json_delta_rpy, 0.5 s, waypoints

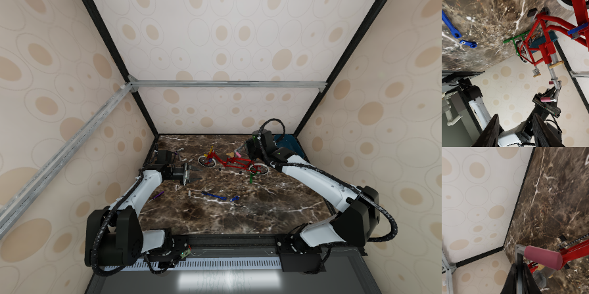R 411 -82 261, 79 24 -56, -49 -29 -82, 9. L 275 157 192, 19 -89 -41, 89 -1 45, 37. Camera -55 63 793, 65 -1 -76, -1 -100 1

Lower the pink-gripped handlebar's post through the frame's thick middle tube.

{"right": {"position": {"x": 0.0, "y": 4.0, "z": -18.0}, "rotation": {"roll": -0.7, "pitch": 0.0, "yaw": 0.2}, "grip": 0.00}, "left": {"position": {"x": -0.1, "y": -0.2, "z": 0.5}, "rotation": {"roll": 0.0, "pitch": 0.2, "yaw": -0.1}, "grip": 0.40}}
